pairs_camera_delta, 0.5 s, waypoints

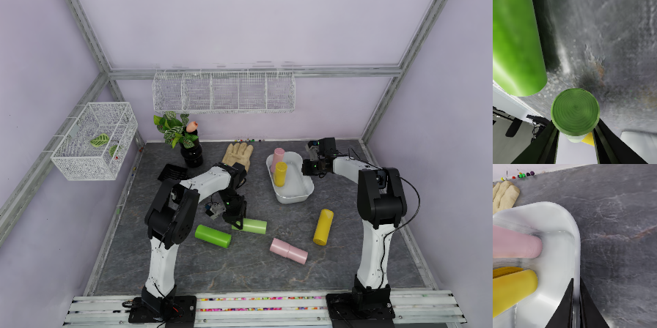R 256 24 1050, -32 12 94, 95 2 32, 4. L -19 221 886, 30 81 50, 18 -57 81, 41. Camera 872, 0 -64 -77

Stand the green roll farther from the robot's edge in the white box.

R: position x=+0 y=-1 z=+0 rotation rx=+0.0 ry=+0.2 rz=+0.1 grip=-4 | L: position x=-10 y=-19 z=-23 rotation rx=+0.3 ry=+0.0 rz=+0.0 grip=-41
